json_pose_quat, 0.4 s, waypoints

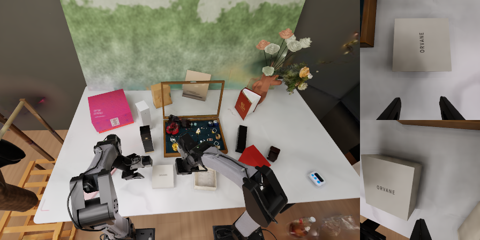R 257 9 83, 6 34 -94, 18 -93 -33, 0. L 260 190 85, 1 -57 -82, -100 -2 0, 51. Camera -71 43 879, 63 -4 -78, -4 -100 2
{"right": {"position": [0.257, 0.009, 0.083], "rotation": [0.170, -0.981, -0.084, -0.045], "gripper": 0.000}, "left": {"position": [0.260, 0.190, 0.085], "rotation": [0.210, 0.680, -0.669, 0.215], "gripper": 0.051}}

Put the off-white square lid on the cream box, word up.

{"right": {"position": [0.262, 0.018, 0.063], "rotation": [0.172, -0.980, -0.085, -0.044]}, "left": {"position": [0.259, 0.180, 0.060], "rotation": [0.209, 0.680, -0.669, 0.214], "gripper": 0.050}}
